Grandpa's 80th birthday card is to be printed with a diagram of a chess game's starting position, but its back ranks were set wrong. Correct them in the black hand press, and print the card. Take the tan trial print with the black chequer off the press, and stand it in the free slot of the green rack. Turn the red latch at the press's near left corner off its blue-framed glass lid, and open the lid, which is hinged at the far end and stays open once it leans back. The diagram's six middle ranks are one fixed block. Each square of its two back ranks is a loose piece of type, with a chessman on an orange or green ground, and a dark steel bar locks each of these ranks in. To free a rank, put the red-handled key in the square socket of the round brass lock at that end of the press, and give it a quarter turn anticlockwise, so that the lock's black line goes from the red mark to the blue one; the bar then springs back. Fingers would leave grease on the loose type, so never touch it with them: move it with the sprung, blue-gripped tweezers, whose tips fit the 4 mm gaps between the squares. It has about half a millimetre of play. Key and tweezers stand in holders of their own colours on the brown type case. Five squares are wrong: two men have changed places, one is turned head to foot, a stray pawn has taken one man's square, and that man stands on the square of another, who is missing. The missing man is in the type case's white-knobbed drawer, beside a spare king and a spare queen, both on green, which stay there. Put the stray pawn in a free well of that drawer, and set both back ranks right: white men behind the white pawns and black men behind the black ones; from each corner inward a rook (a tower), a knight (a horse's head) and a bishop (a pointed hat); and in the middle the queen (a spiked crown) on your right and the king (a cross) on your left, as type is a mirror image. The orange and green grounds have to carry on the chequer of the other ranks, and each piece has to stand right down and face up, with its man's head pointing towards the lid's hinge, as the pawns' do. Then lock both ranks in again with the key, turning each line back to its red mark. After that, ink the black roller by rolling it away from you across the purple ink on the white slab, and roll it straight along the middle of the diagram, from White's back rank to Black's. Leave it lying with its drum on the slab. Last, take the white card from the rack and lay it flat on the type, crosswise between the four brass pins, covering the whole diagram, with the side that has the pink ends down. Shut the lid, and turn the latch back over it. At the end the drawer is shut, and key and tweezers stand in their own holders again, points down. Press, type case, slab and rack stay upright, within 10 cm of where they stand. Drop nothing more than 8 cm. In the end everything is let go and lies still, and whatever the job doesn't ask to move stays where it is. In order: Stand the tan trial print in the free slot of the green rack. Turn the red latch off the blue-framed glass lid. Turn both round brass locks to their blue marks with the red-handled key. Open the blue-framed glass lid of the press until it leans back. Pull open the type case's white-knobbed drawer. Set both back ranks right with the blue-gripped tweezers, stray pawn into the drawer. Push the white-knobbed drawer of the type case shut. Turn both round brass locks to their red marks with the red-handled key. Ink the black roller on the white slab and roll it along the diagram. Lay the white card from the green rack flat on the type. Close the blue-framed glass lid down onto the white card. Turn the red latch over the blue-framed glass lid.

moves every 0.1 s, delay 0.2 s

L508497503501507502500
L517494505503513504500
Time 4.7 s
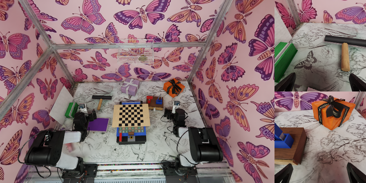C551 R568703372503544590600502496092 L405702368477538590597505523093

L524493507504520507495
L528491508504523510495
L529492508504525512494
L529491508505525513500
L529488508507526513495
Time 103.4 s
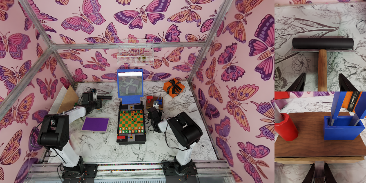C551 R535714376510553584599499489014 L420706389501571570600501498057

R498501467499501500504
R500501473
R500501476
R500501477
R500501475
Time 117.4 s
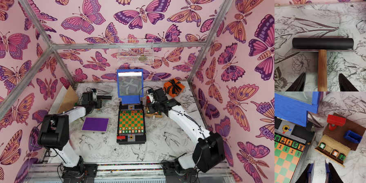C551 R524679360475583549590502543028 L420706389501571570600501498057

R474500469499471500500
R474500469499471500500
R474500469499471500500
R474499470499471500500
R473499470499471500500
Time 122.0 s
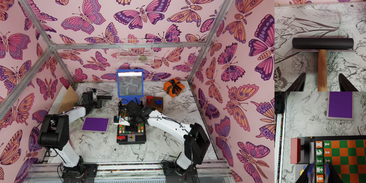C551 R481685325448585498497500600028 L420706389501571570600501498057

R501507500
R500507501499500499500
R499507502
R497505503
R497505503
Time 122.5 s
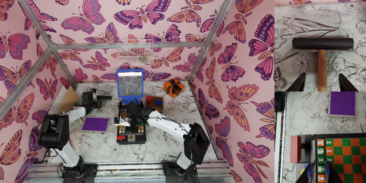C551 R482687324449586497497502600028 L420706389501571570600501498057

R497504503499500500500
R497503503
R497502503
R497500503
R497500503
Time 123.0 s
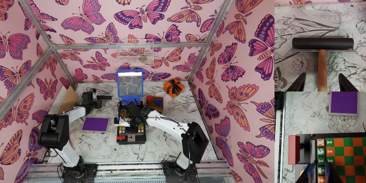C551 R482689324450587496497503600028 L420706389501571570600501498057

R497500503
R497500503
R498500503
R500500500
R500500500
hold
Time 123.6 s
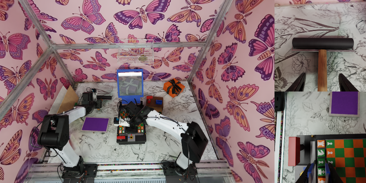C551 R481689324450586495497504600028 L420706389501571570600501498057

hold
R501500502
R501500504
R501500504
R500500503
R500500503
R500500503
R500500503
R500500503
R500500502
R500500502
R501500502
R501500502
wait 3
R500498500
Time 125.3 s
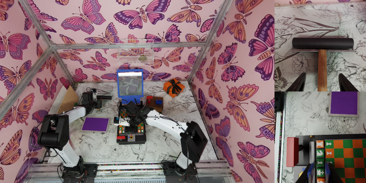C551 R481689324450586495497504600028 L420706389501571570600501498057

R500498500
R500498500500501500494
R500498500500501500494
R500498499
R500498499
R500498499
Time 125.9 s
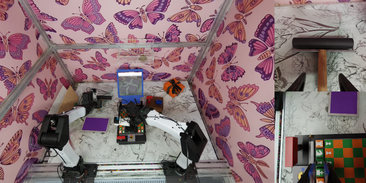C551 R481689325450587495497504600024 L420706389501571570600501498057

R500498499
R500498499
R500498500
R500496499
R501494499501500501500
R501491499501500502500
R501487499502500503500
R502484497503500504500
R503482496503500504500
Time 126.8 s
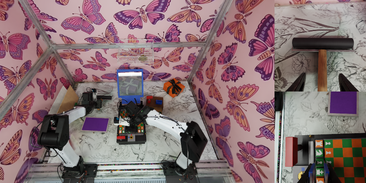C551 R481689325450587496498504600024 L420706389501571570600501498057

R502481497502500503500
R502482498
R501488499
R501492499
R502498497
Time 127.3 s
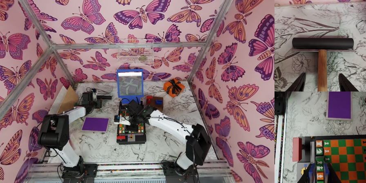C551 R482683325447585499498500600024 L420706389501571570600501498057

R502499497
R501499497
R501499498
R500498499
R500498499
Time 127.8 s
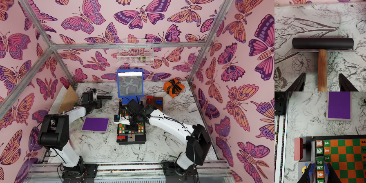C551 R482682324447585498498500600024 L420706389501571570600501498057

R500498499
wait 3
R501496498
R502492496498499499500
R512489506498500500500
R522488516498501500500
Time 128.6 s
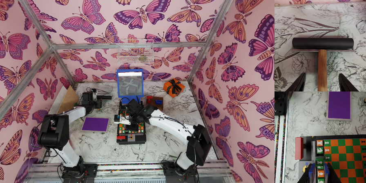C551 R482681324447585498498501600024 L420706389501571570600501498057

R532491525
R534493527498500499500
R529494522499498500500
R528498520499498500500
R528503521498497500500
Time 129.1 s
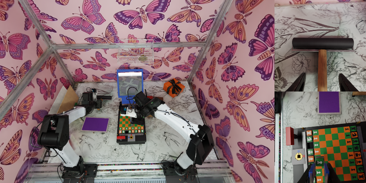C551 R491677333447585501504502600024 L420706389501571570600501498057

R528504522498498499500
R527505524497498499500
R527508524497497499500
R526510522496497499500
R527510523496497499500
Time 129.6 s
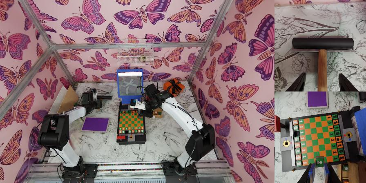C551 R505673345447585505509500600024 L420706389501571570600501498057

R527509524497497500500
R526509524497498500500
R526512525498498500500
R524515526498498500500
R524517528499498501500
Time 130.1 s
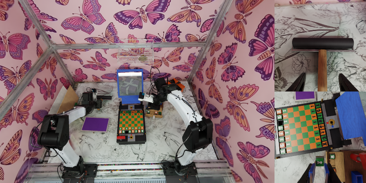C551 R517673358448585508512498599024 L420706389501571570600501498057

R520528524
R516538520499497501500
R510543516499497501500
R507545510498497501500
R505543507497497501500
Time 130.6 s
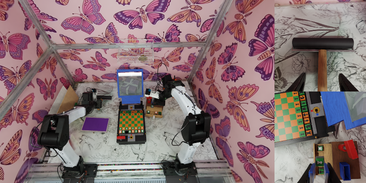C551 R527679368449585511515497599024 L420706389501571570600501498057

R503537504497497501500
R501532502497498502500
R500529499496498502500
R499525497496498502500
R499524497496498501500
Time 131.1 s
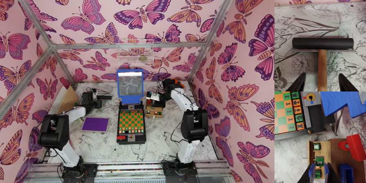C551 R529688371449585510514496599024 L420706389501571570600501498057

R499524497496498501500
R499524497495498501500
R499525495495498501500
R499527494494498501500
R499527493494498501500
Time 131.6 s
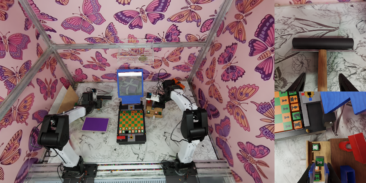C551 R529691371449585511514495599024 L420706389501571570600501498057

R499524494494498501500
R499521494495498501500
R499519494495498501500
R499518494495498501500
R499517494495498501500
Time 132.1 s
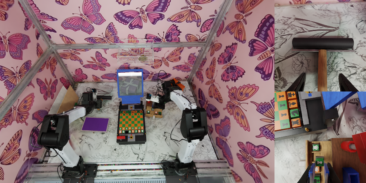C551 R529694371449585510514496599024 L420706389501571570600501498057

R499517494495498501500
R500515494495498501500
R500509496497499501500
R500503498
hold
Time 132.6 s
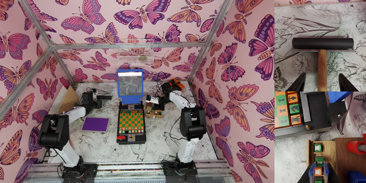C551 R529698370449585506512500599024 L420706389501571570600501498057

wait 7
R500501500499500500500
R500503499
R500505499498500500500
R499507499
R499508499497500499500
R499509499496500499500
R499510500496500499500
R499510500496500499500
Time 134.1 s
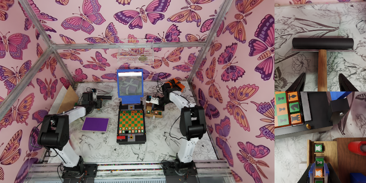C551 R529699370448585506512501599024 L420706389501571570600501498057

R499507500
R499504501
R499502501
R499502501
R499502501
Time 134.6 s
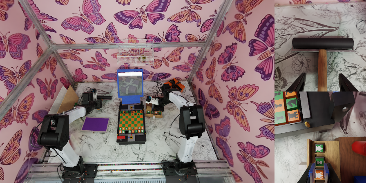C551 R529702369448585503512503599024 L420706389501571570600501498057

R499502501
hold
hold
hold
hold
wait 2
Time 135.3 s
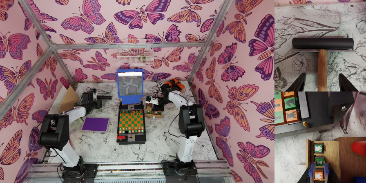C551 R529702370448585503512504599024 L420706389501571570600501498057

hold
R501500500500500500504
hold
hold
hold
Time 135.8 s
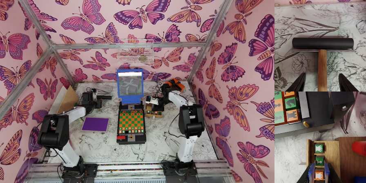C551 R529702370448586502512505599027 L420706389501571570600501498057

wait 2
R500498500501500500500
R500495500
R501492498503500500500
R501488497503500500500
R501482495
R501477493501500500500
R498462490
R496449488
R487440482504499502500
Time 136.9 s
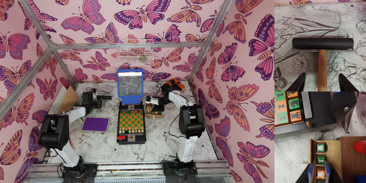C551 R529700369448586501512506599028 L420706389501571570600501498057

R479437475506497503500
R471454467505496503500
R468471464504496504500
R471485467503497504500
R472494466502498504500
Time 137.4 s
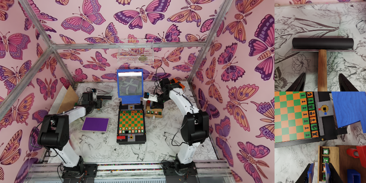C551 R523682363447585505508500600028 L420706389501571570600501498057

R471494468503498505500
R470493469504498505500
R469491470505499506500
R469492470506499506500
R470493471505499506500
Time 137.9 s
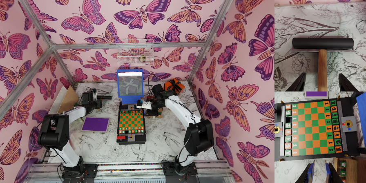C551 R511681348445584500502501600028 L420706389501571570600501498057

R471495472505499506500
R473497475505500505500
R477499478505501505500
R480497484505501504500
R485497489505502504500
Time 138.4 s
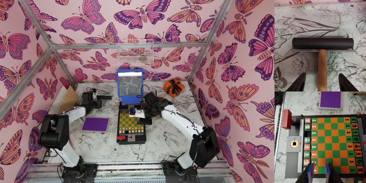C551 R500681333442581498496500600028 L420706389501571570600501498057

R487497492504502504500
R490498492504502503500
R492497493504501503500
R493496494504501503500
R494496495504501503500
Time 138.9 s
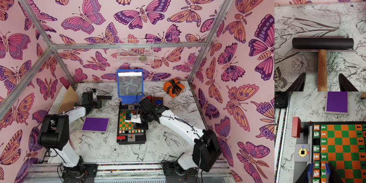C551 R495683327441580497495500600028 L420706389501571570600501498057

R495496496504501503500
R497498497504501503500
R500500498503501502500
R500499499503501502500
R499497500504501503500
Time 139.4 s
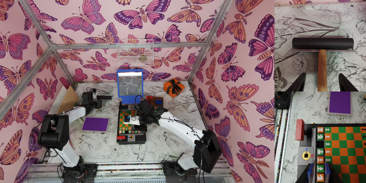C551 R493684325441580496495501600028 L420706389501571570600501498057

R499496500504501503500
R499496500504501503500
R499495501504501503500
R499495501504500503500
R499495501504500502500
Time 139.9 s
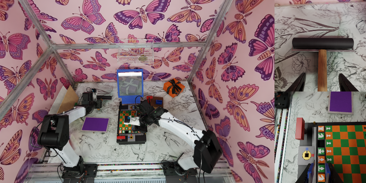C551 R493685324441580496495501600028 L420706389501571570600501498057

R498497501
hold
hold
hold
hold
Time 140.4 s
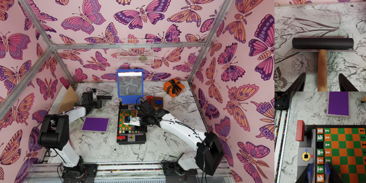C551 R493683324439579499495497600028 L420706389501571570600501498057

hold
R501503500499500500500
R501505500498500499500
R501507500497500498500
R500508501497500498500
R500510501497500498500
R500512501496500497500
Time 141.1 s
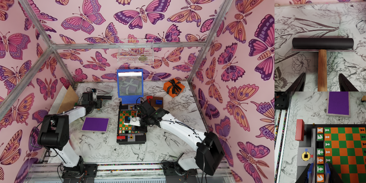C551 R493684324439579499495498600028 L420706389501571570600501498057

R500513501496500497500
R500514502496500497500
R499511502496500497500
R498509503497500498500
R498508503497500498500
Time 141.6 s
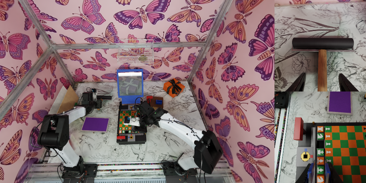C551 R493686324440580498495499600028 L420706389501571570600501498057

R498507503497500498500
R498505503
R498503502
R499501502
R499501502
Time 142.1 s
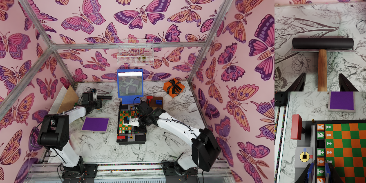C551 R493688324442582496495502600028 L420706389501571570600501498057

R498501502
R499501502
R499500502
hold
hold
hold
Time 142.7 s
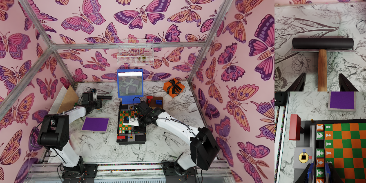C551 R492689325443582495495503600028 L420706389501571570600501498057

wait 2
R499499499500500501493
R499500499500500501493
R500499500500500501495
R500500500
hold
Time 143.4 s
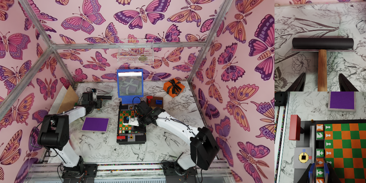C551 R492689325443582495495503600024 L420706389501571570600501498057

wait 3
R500498499
R501496499501500501500
R501493498502500502500
R502490498503500502500
R503486497504500503500
R504484496504500503500
R504483496503500502500
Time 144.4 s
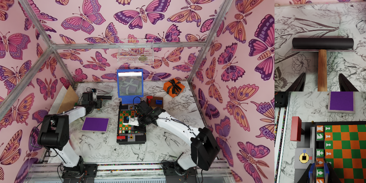C551 R492687325442581495495502600024 L420706389501571570600501498057

R504484495
R503484497
R501480499
R489479502502500501500
R480483502
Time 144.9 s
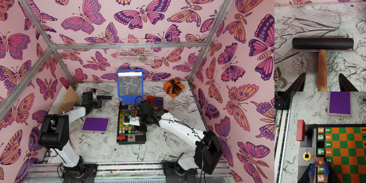C551 R493683324440580497495500600024 L420706389501571570600501498057

R477490502501501501500
R478500501
R482504503499502499500
R483502506
R485500507
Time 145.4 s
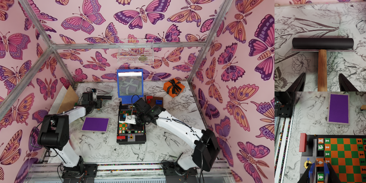C551 R486678324438578496494500600024 L420706389501571570600501498057

R489501506503502500500
R494504505503502500500
R496504506503502499500
R499508504502501498500
R500512503501501497500
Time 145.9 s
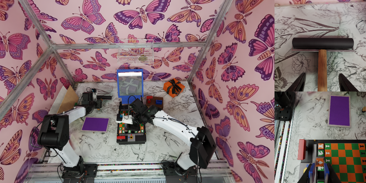C551 R482679324437577496494501600024 L420706389501571570600501498057

R501514502501501497500
R502513502501501497500
R502511501501501497500
R501508502501501497500
R501507502501501498500
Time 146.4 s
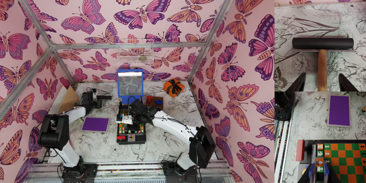C551 R482680324437577496495501600024 L420706389501571570600501498057

R501508502501501497500
R501508502501501497500
R501507502501501498500
R501505501
R500502500
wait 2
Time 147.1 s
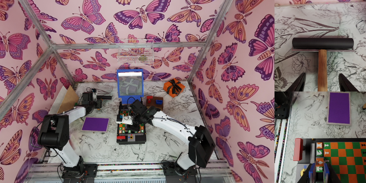C551 R482682325438579497495500600024 L420706389501571570600501498057

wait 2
R500502500500500499500
R500504499
R501506498499500498500
R501508498
R501509499498500498500
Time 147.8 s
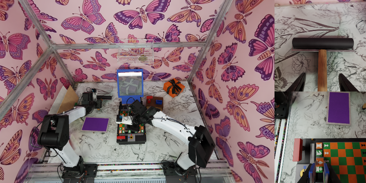C551 R482683325439579497495500600024 L420706389501571570600501498057

R500509499497500498500
R500509500497500498500
R500508500498500498500
R500507500498500498500
R499507500
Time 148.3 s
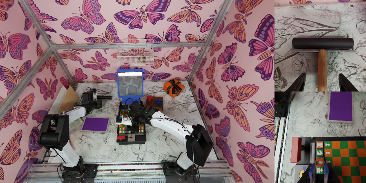C551 R482686325441580496496502600024 L420706389501571570600501498057

R499507500498500498500
R499507501
R500505500
hold
hold
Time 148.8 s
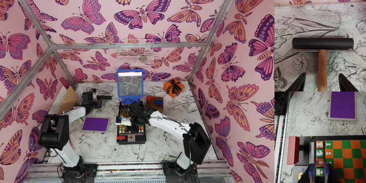C551 R482689325443582494496504600024 L420706389501571570600501498057

hold
R500501499499499499504
hold
hold
hold
R500498500
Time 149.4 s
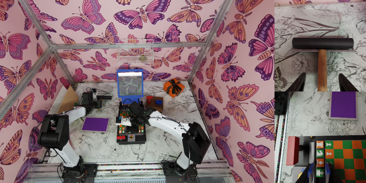C551 R482689325443582493496505600028 L420706389501571570600501498057

R500498500
hold
hold
hold
hold
hold
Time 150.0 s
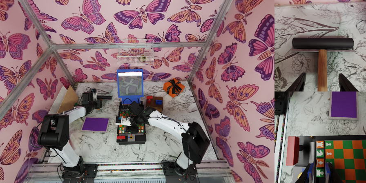C551 R482689325443582493496505600028 L420706389501571570600501498057

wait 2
R500497500501500501500
R500494499501500502500
R501491499502500503500
R502487498502500503500
R503482496502500503500
R504477496501500502500
R515476505501501503500
R525478515502502503500
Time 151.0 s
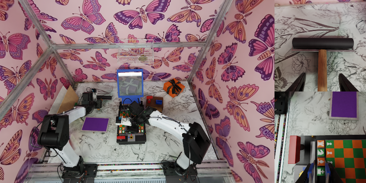C551 R482688324444582493495505600028 L420706389501571570600501498057

R525484513501502502500
R528486515501501502500
R528486516502500502500
R531485517502500503500
R534486522503501503500
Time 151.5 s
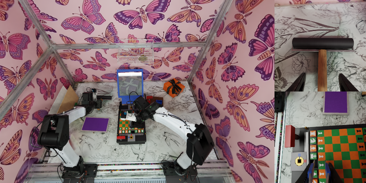C551 R490684330444583495499505600028 L420706389501571570600501498057

R534487520503500503500
R533488519504500503500
R533490519503500503500
R533492520503500503500
R532493520503499503500
